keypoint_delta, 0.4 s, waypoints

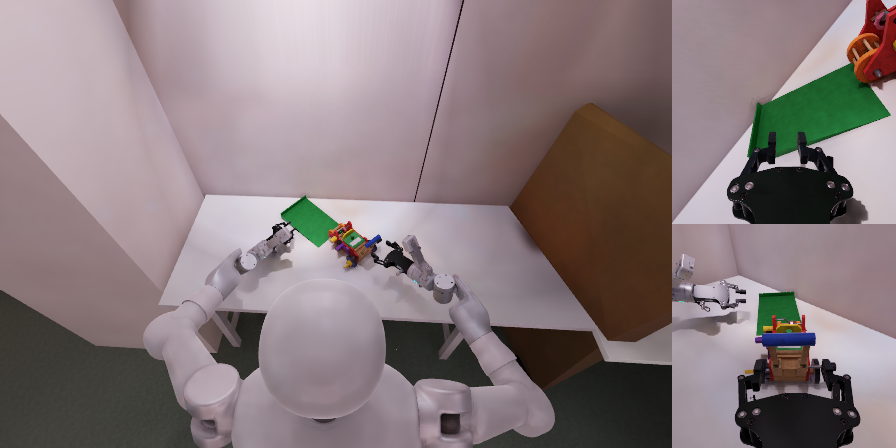R 151 959 661, -65 21 73, 75 1 67, 69. L -198 1028 821, 54 21 82, 58 60 -54, 25. Camera 1109, -1 78 63, 100 1 0

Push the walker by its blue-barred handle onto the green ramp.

R468507530 L501498501504502497499497501
